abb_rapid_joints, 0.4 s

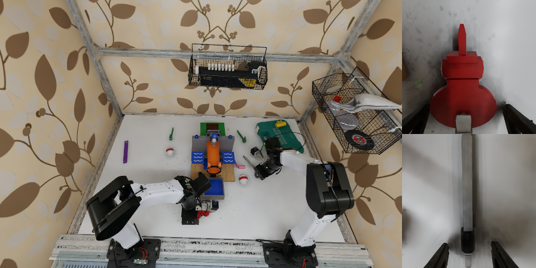R joints 8 103 61 -36 -5 -25, 346 -247 15, 19 12 -97, 53 -85 0, 51. L joints -54 90 46 -39 6 36, 146 79 16, -1 -15 -99, -100 0 1, 93. Camera -128 51 879, 64 1 -77, 3 -100 1
T_ROB_R: MoveAbsJ [7.5,102.5,60.7,-36.0,-5.0,-24.5], vmax, fine, tool0;
T_ROB_R: g_MoveTo 51.2;
T_ROB_L: MoveAbsJ [-54.3,90.0,46.2,-39.1,5.7,36.4], vmax, fine, tool0;
T_ROB_L: g_MoveTo 92.8;

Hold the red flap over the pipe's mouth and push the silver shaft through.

T_ROB_R: MoveAbsJ [7.8,103.1,60.9,-35.4,-5.4,-24.4], vmax, fine, tool0;
T_ROB_L: MoveAbsJ [-54.7,90.4,46.0,-37.3,5.4,36.0], vmax, fine, tool0;
T_ROB_L: g_MoveTo 94.0;
